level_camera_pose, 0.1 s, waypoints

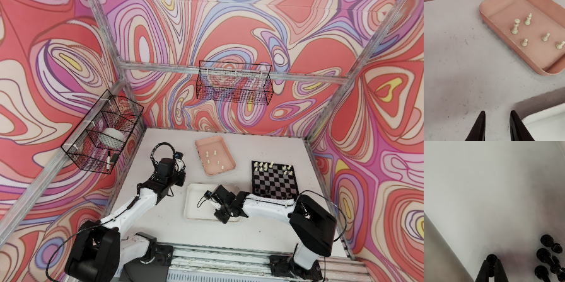R 60 856 281, -27 95 18, 58 1 81, 7. L -133 748 440, 24 66 71, 95 0 -32, 22. Camera 882, 2 76 65, 100 -3 0
R515714320473595518558501581007 L467687360524566571595500468022

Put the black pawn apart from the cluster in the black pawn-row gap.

R515714320474595519558500581003 L467687360525566571595499467022
